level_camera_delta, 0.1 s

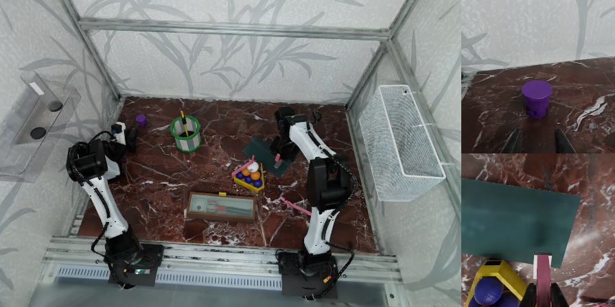R 203 888 508, -1 100 5, 86 3 -51, 11. L -434 928 671, 29 9 95, 96 0 -29, 30. Camera 972, 0 86 51, 100 0 0

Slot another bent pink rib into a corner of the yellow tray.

R485507516494501499489 L500500500500500500499
